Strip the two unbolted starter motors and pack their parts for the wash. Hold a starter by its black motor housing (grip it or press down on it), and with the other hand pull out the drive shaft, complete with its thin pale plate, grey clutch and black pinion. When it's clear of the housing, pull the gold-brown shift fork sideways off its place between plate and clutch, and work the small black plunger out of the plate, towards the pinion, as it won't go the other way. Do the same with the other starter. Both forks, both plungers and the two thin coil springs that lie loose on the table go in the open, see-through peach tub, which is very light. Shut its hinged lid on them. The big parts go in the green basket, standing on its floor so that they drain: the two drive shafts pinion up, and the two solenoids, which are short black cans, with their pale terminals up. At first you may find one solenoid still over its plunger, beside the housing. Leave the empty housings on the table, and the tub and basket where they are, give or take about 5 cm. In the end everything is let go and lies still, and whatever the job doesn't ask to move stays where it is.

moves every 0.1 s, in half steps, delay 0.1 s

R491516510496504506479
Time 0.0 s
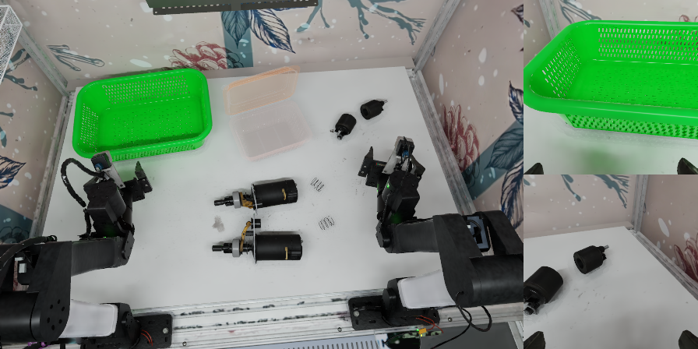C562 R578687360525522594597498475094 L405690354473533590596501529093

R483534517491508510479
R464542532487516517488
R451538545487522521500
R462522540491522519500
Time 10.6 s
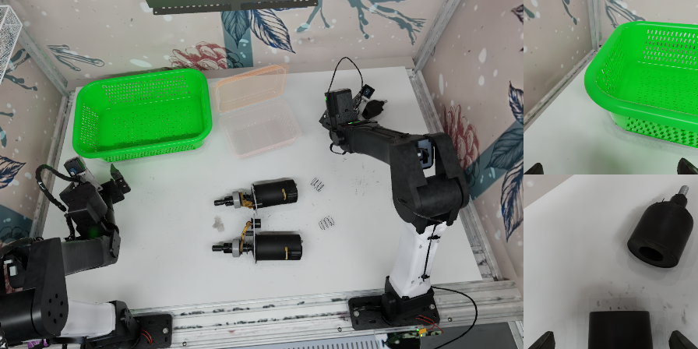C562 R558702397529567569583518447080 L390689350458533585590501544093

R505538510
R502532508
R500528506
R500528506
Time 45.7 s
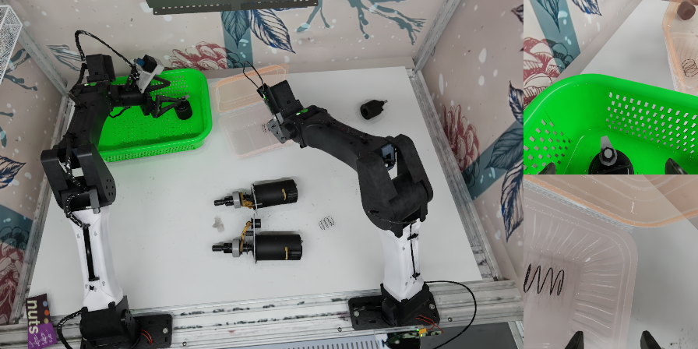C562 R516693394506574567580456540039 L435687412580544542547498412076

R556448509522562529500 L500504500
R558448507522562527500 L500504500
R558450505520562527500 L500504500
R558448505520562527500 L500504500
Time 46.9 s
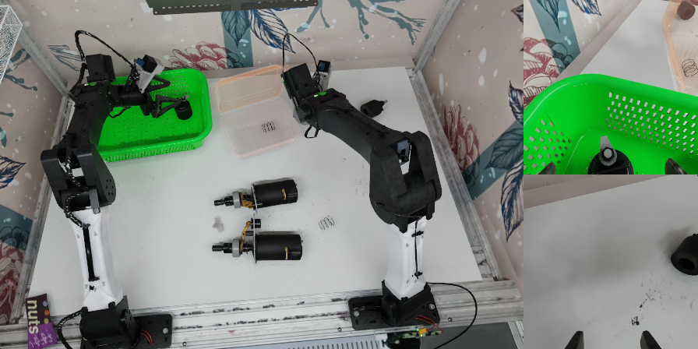C562 R539687398534570563592489463039 L435687412580544542547498412076

R583516511513558519500
R582512511513558519500
R584510509513558519500 L500506500
R578510509513556519500 L500506500
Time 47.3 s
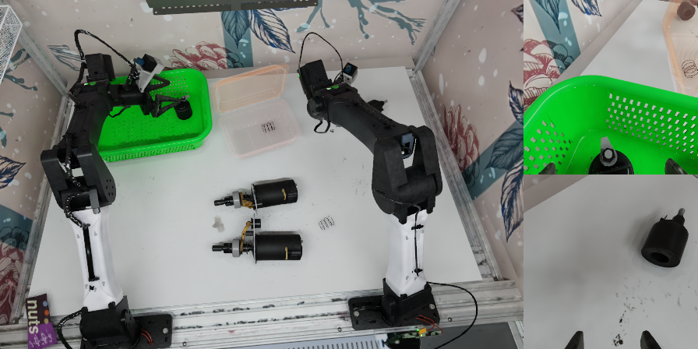C562 R553691401543573553577501436039 L435686412580544542547499412076

R558506501509542513500 L500506498
R548506499507536510500 L500506498
R542506500508532508500 L500506498
R538506504508530508500 L502506498
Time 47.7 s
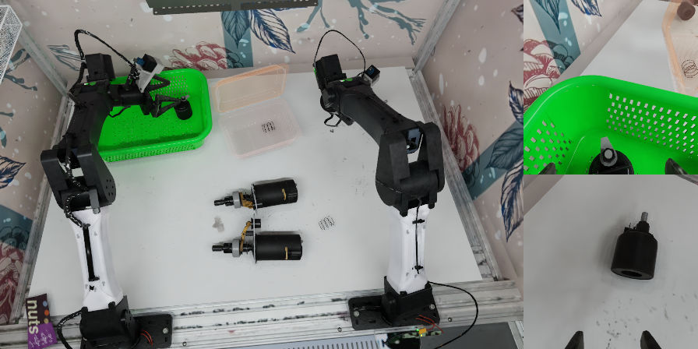C562 R562693402547574547562510422039 L435686412580544542547499412076

R534506502506526506500 L502506498
R526504500504520504500 L500506500
R524502499502518504500 L500506500
R520500501502516502500 L500506500
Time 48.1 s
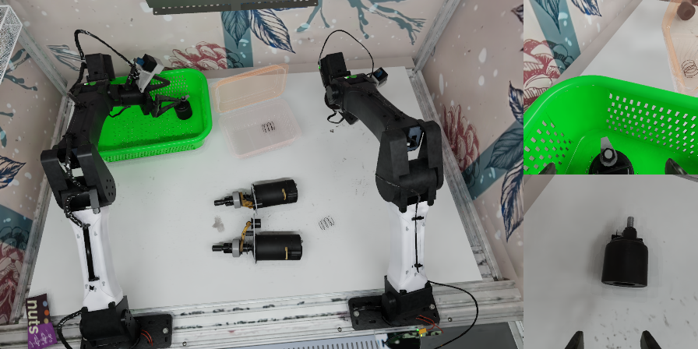C562 R565694402549575544554513417039 L435686412580544542547499412076

R520500503502516504500 L500506500
R524504499502516502500 L500506500
R526504500500516504500 L500506500
R520504499500512502500 L500506500
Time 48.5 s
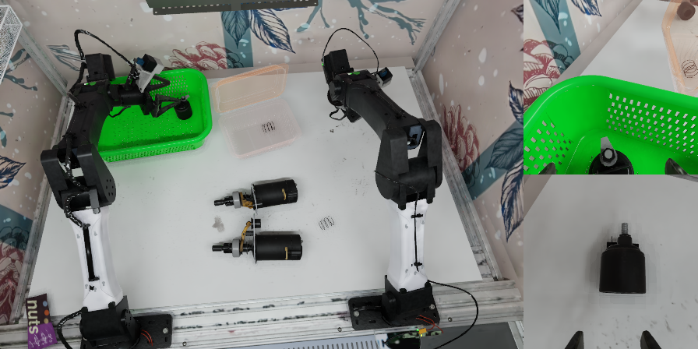C562 R567694404550576542549516414039 L435686412580544542547499412076

R512502499500508500500 L500504500
R506500494 L500504500
R506500494 L500504500
R506500496 L500506500
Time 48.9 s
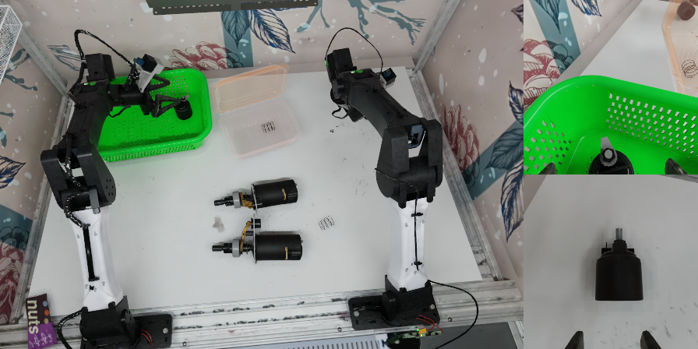C562 R569695404550576541546517413039 L435687412580544542547498412076

R504500496 L500504500
R504500496
R504498498
R504498498
R504498500
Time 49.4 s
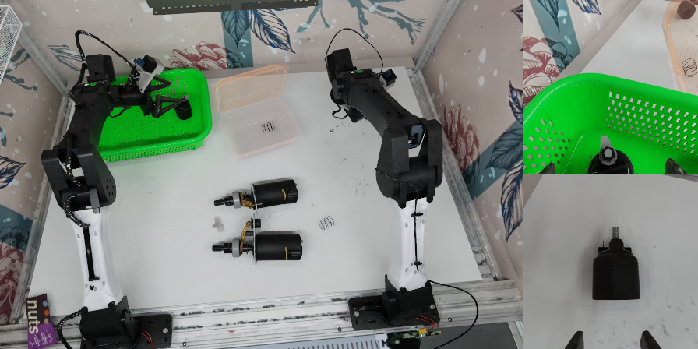C562 R569695403550577540545516412039 L435687412580544541547498412076

R504498500
R504498500
R502498500
hold
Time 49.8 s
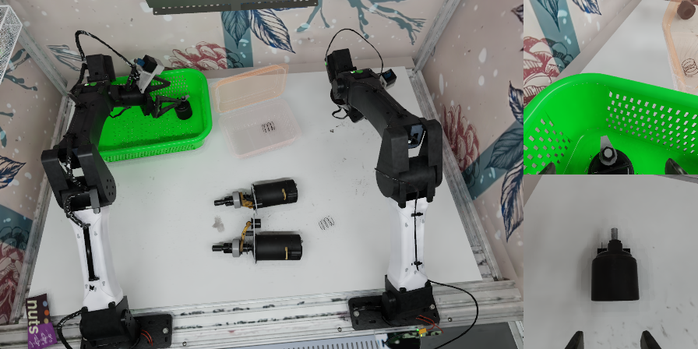C562 R569695403551576540545516412039 L435687412580544541547498412076

hold
hold
hold
R502502504500500500531
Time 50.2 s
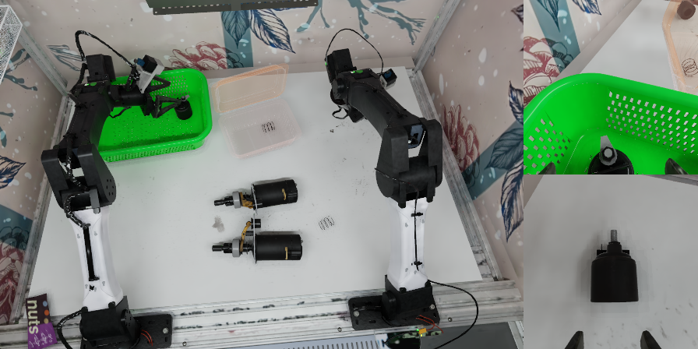C562 R570695403551576540545516412039 L435687412580544541547498412076

R504504508500500500531
R511516517502500500517
R519526519
R527536522500498500500
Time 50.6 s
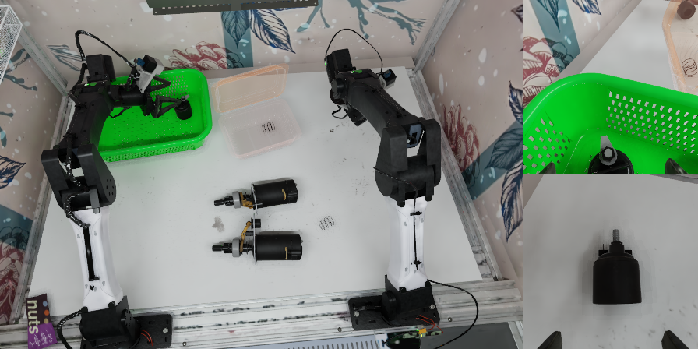C562 R570697405552576540545516412070 L435687412580544541547498412076

R529538522
R523536521
R515532519502494502500
R509528515502494502500
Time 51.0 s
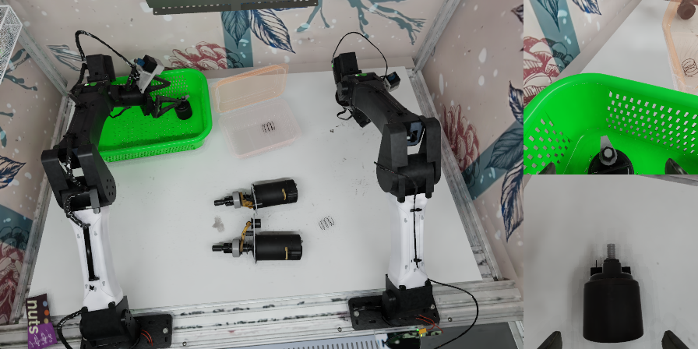C562 R576701407553575539544515411070 L435687412580544541547498412076

R505528512500494504500
R504530508498494504500
R502530506498494504500
R502526506498494504500
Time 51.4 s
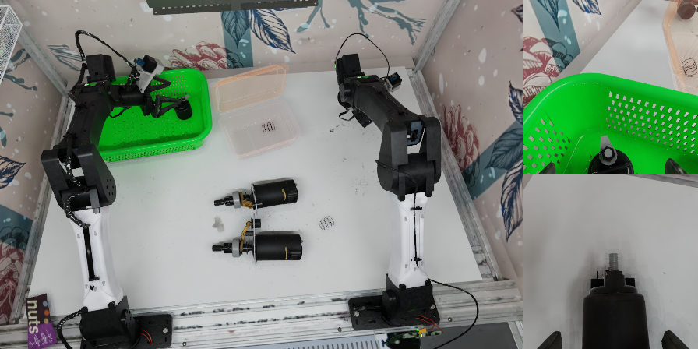C562 R578704409553574540544516412070 L435687412580544541547498412076

R502526504498494504500
R502528504498494506500
R498526500498494506500
R496524500496494506500
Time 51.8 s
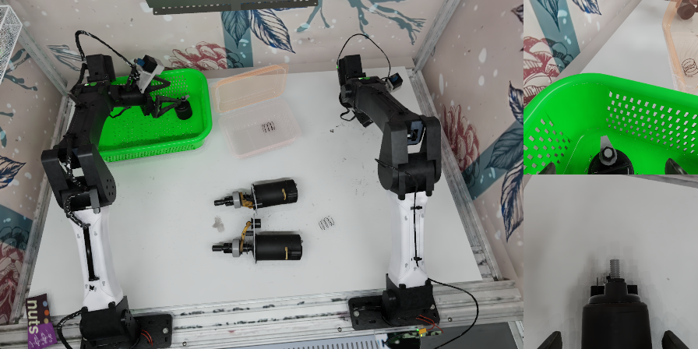C562 R579705409553574541544517412070 L435687412580544541547498412076

R492520500496494504500
R492518500498494504500
R492514500498494504500
R492514500498494504500
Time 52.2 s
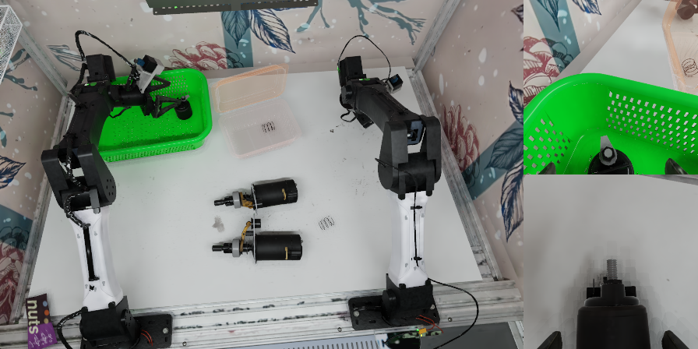C562 R579706409553574541545516412070 L435687412580544541547498412076

R492510500498496504500
R494506500
R498504500
hold
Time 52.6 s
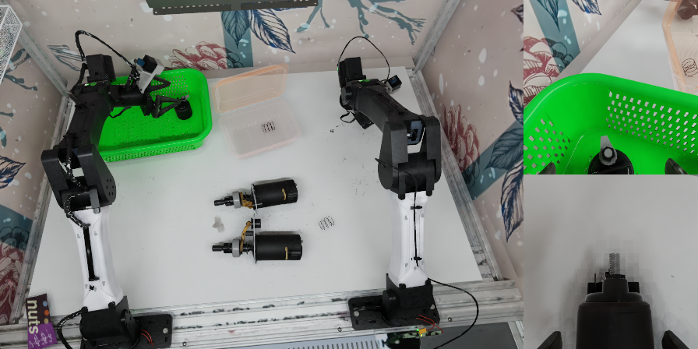C562 R578707409551576541546516413070 L435687412580544541547498412076

hold
hold
hold
hold
R500500500500500500460
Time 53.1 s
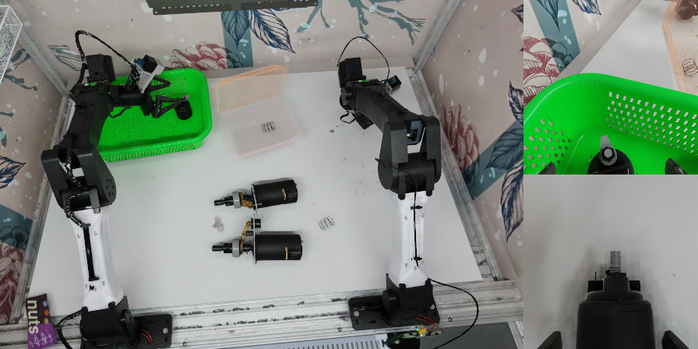C562 R578707409551576541546516413070 L435687412580544541547498412076

R500500500500500500460
R500500500500500500460
R500500500500500500460
R500500500500500500460
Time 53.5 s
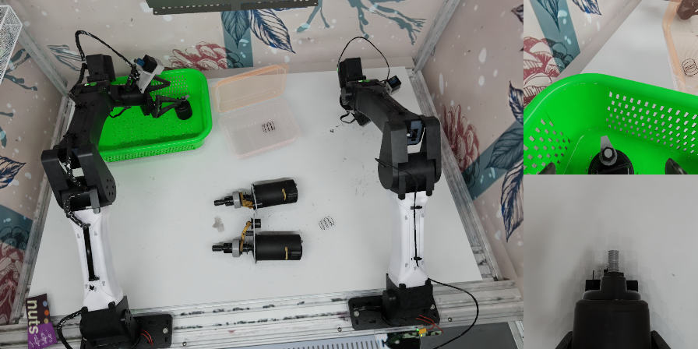C562 R578707409551576541546516413050 L435687412580544541547498412076

R500500500500500500460
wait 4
R500474494 L486494473490498497500
R503446488 L471488448480496497500
R496418492502498500490 L458474431472494496500
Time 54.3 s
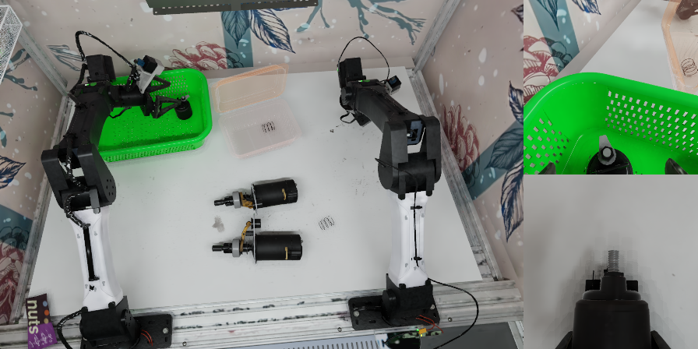C562 R578707409551576541546516413050 L435690409580545539547493412076

R490390493502496498490 L446442429472494496500
R486370501506496498490 L450422435478494499500
R462352506516488493490 L464410428470494496500
R467356516524490493490 L485426441478498497500
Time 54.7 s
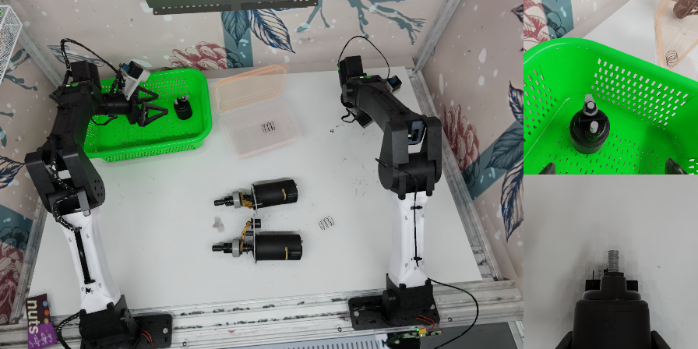C562 R577705406549580535548509413050 L425686401579550535551478417076

R441344515535482490490 L492420433472496496500
R457356515535488490490 L499438448478498499500
R450364505539486488490 L506436440476496499500
R444370505543484489490 L512434435476496501500
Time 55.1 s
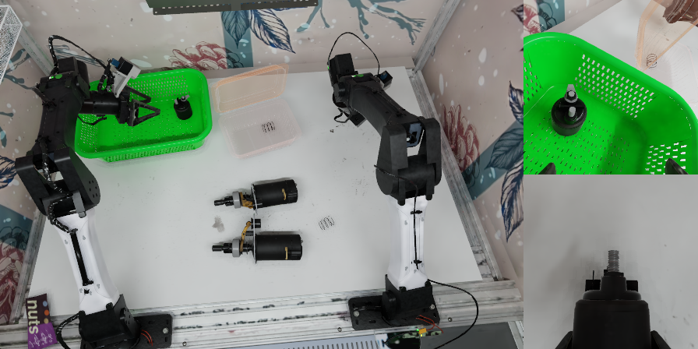C562 R567700404546579541557510418050 L425679395580552530551467420076

R434374496547480487490 L514432425470494500500
R449370511547486487490 L512444437476494501500
R445360519553486489490 L518454437472494502500
R472360532551496491490 L515476453478494503500
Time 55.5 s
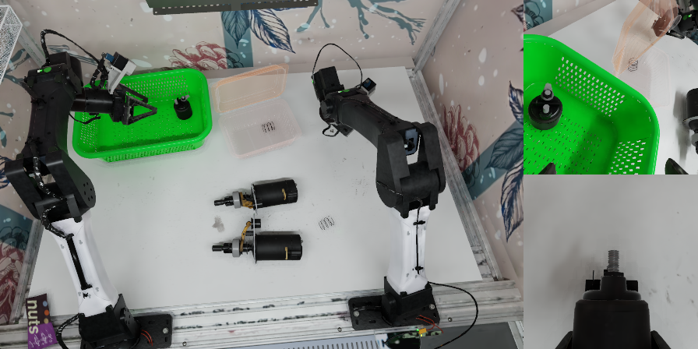C562 R557700398542577548567509426050 L427671388581552527552460424076

R467362522553494489490 L521474447474494502500
R451362513553490489490 L532466440472494502500
R457368513551492491490 L529464448478496505500
R443362513553488493490 L541458442478496505500
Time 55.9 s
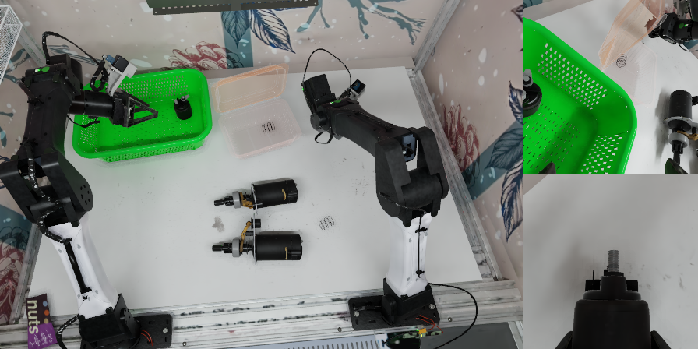C562 R550698395540572556574511433050 L429668382581554523553450431076

R466362526550496497490 L529470456484496505500
R461358518552494495490 L539474448480494505500
R449354511554492495490 L547470443478494505500
R459360514550496497490 L537474452482494505500
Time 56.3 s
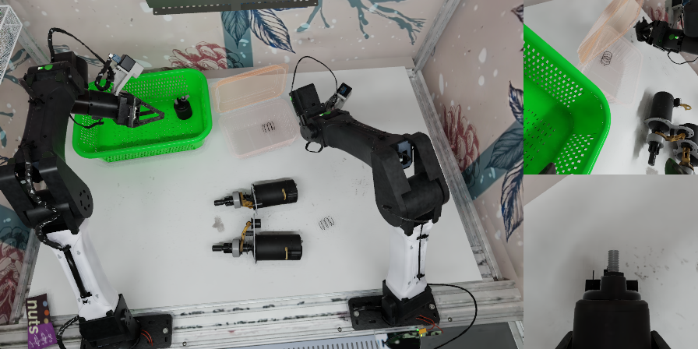C562 R542696392535567565581512443050 L436664375581555518553442438076

R471366522546500501490 L524476469492496506500
R467360522550498501490 L524478467490494505500
R451356511552494499490 L537480454484494505500
R465358512550498501490 L528480460488496505500
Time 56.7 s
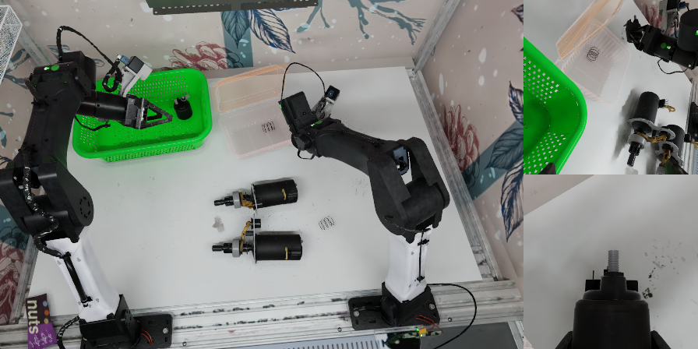C562 R535694389532563570586512450050 L442662371581556515553438443076

R469360518548500505490 L520478471496498506500
R463356518550498507490 L522478467492496506500
R477362519546502507490 L516486469492496506500
R461358508548498505490 L518486467492496506500
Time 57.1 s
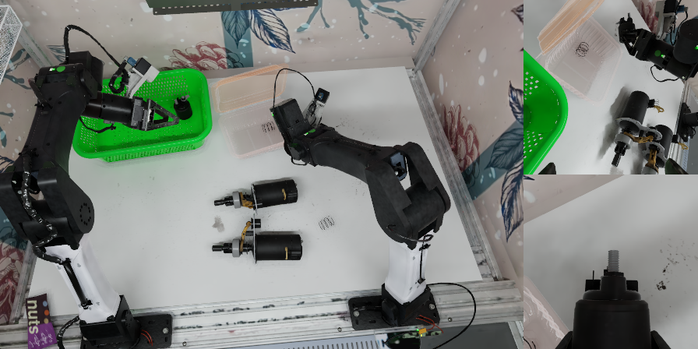C562 R529692387528560575590512457050 L446660367582556513553435446076

R465362512546500507490 L511486477498496506500
R450356505550494507490 L512486475496496506500
R465360512547500511490 L507490480498496506500
R455352507550496509490 L511488477498498506500
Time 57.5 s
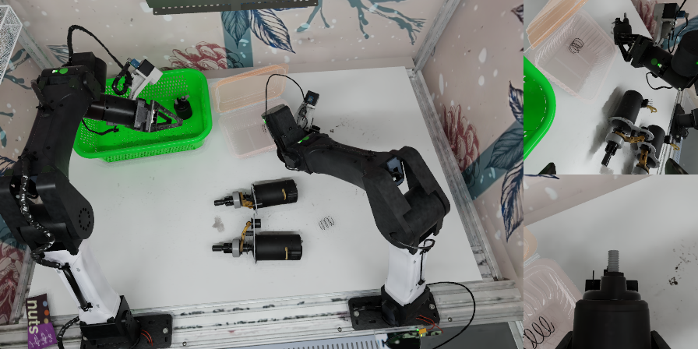C562 R522690385523556580593510466050 L448658365582556512553434448076

R467356512547500511490 L509490479498498506500
R479360517545504513490 L505490480500498506500
R465356510547500515490 L501492484500498506500
R448350501549496513490 L499492486502498506500
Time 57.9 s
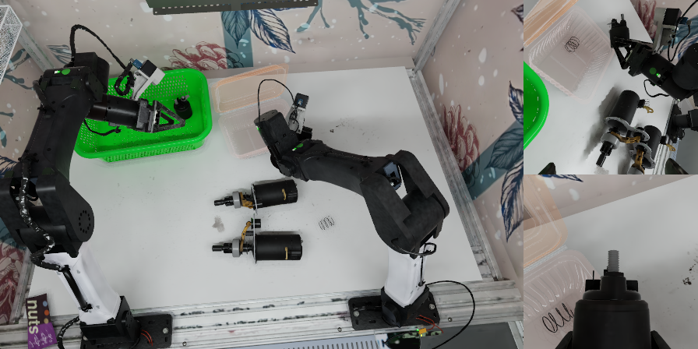C562 R518688383519553583595510471050 L449658364582556512553433449076

R454352501547498513490 L499492486502500508500
R465356508543500517490 L499494486502500508500
R464352506545500519490 L499492486502500506500
R475356509543504519490 L501496490
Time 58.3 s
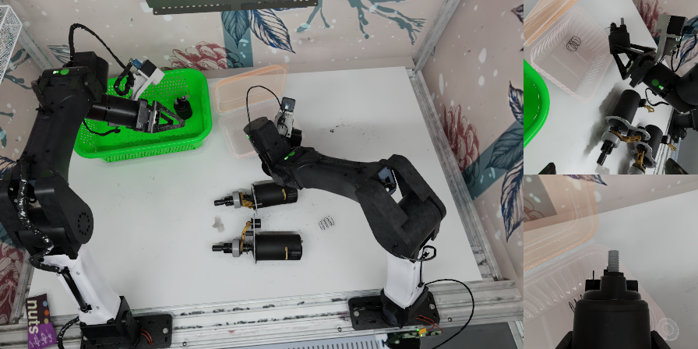C562 R510686381514549586598507480050 L449657363581558513555435448076

R487360513543506521490 L500502494
R464356504545498519490 L500506498
R470358504543500521490 L500506498
R476358507541504522490
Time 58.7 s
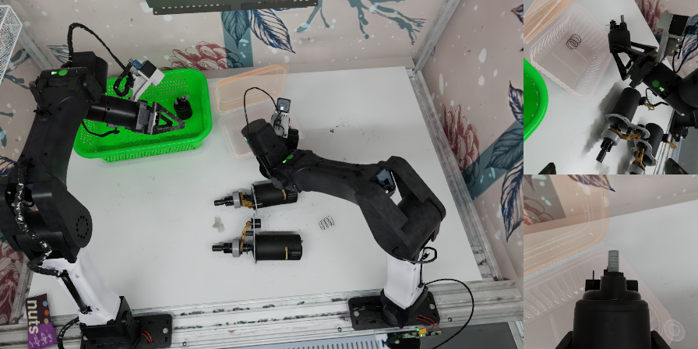C562 R507685380511546588599506484050 L449657363580559513556435448076

R460352502543500523490
R472354506543502525490
R477356509541504524490
R460352502543498525490
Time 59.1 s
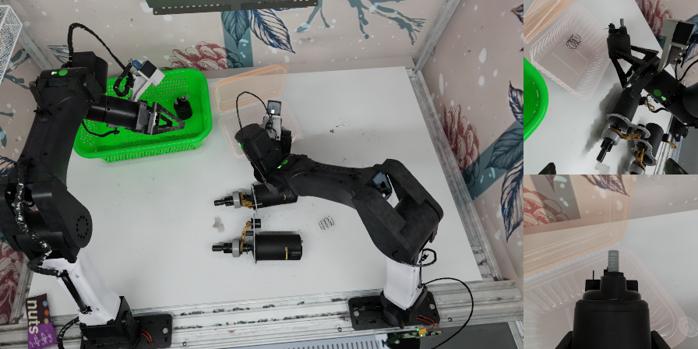C562 R502682378507543590599504491050 L449657363580559513556435448076

R470358504541502524490
R474360504539502526490
R458362498541498524490
R440362490543492523490
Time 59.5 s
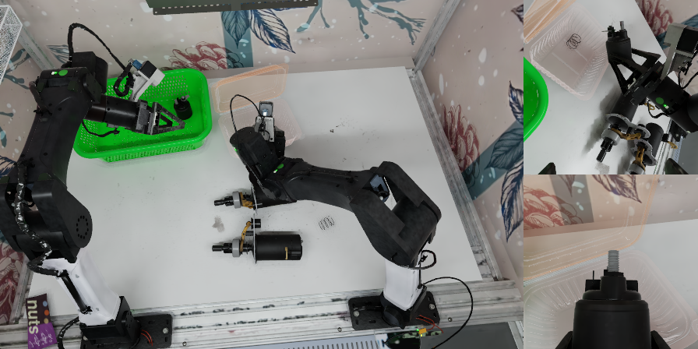C562 R497681376503540592600503495050 L449657363580559513556435448076

R446364493543494525490
R433368486543488525490
R456380497539496524490
R446388493539492522490
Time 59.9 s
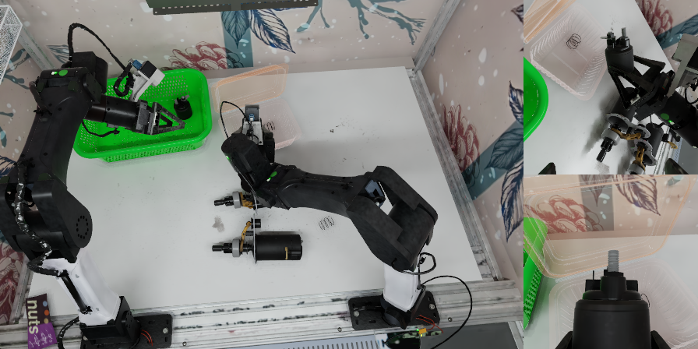C562 R489676373494533594600501506050 L449657363580559513556435448076

R431396486539488520490
R413406477539482520490
R429408482535486522490
R429406482535484522490
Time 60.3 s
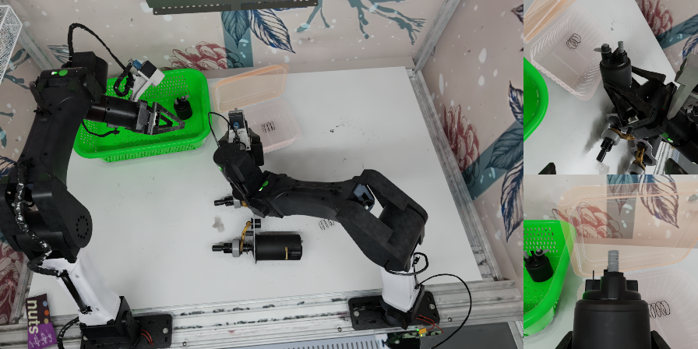C562 R479677369486528595599496516050 L449657363580559513556435448076

R433398486537484526490
R431398488536484528490
R429398484532482528490
R441394486530486530490
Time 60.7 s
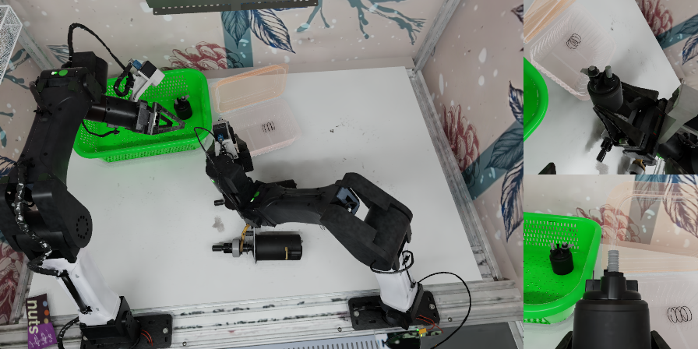C562 R471679366478524595596490525050 L449657363580559513556435448076

R448388493530488532490
R452384497530492536490
R454384497528492538490
R454384497526492538490
